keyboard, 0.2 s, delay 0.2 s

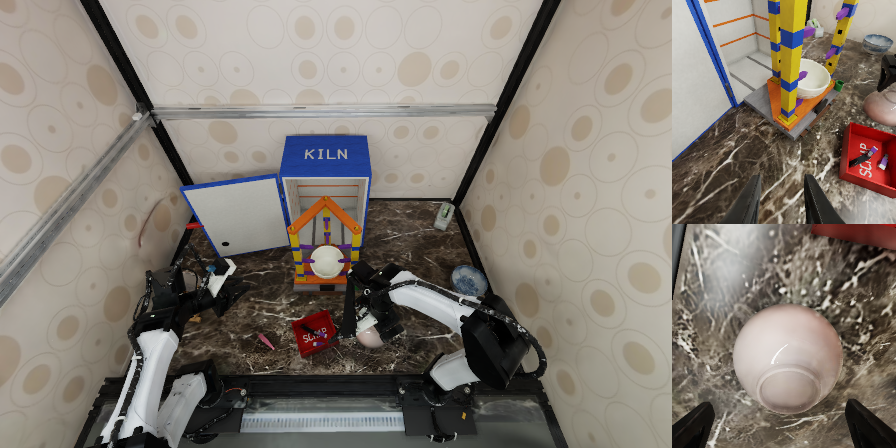R 118 828 315, 2 100 -1, -50 2 87, 94. L -260 708 374, 68 42 60, 66 0 -75, 32. Camera 907, 0 77 64, 100 0 0

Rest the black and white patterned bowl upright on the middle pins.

R> f4
